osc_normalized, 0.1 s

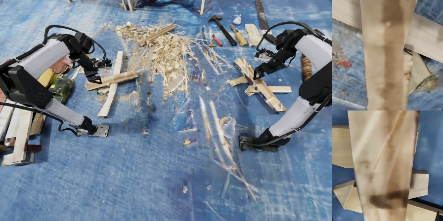R 399 -523 97, -3 -6 -100, 45 -89 5, 92. L 315 472 130, 3 5 -100, -90 -43 -5, 92. Camera -80 -6 716, 32 7 -94, 9 -100 -4

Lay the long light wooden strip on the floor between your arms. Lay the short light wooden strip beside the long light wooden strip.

[0.000, 0.003, -0.001, 0.000, 0.000, 0.000, -1.00, -0.001, 0.000, -0.013, 0.000, 0.000, 0.000, -1.00]
